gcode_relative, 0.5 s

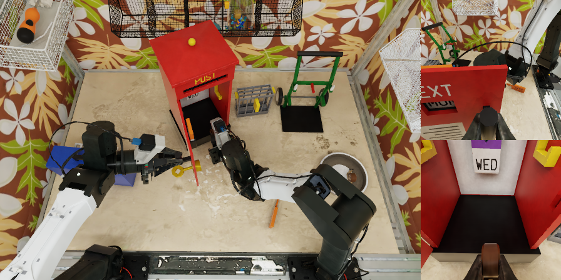R 396 10 98, 85 40 -34, 44 -90 2, 17. L 246 102 256, 17 -96 -21, -99 -17 0, 17. Camera -5 10 855, 45 2 -89, 1 -100 -2

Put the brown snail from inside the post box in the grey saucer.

T1 G91 G1 X0.3 Y0.0 Z0.9 A0.2 B-0.1 C0.0 S12.8
T2 G91 G1 X0.0 Y0.0 Z0.0 A0.0 B0.0 C0.0 S10.5
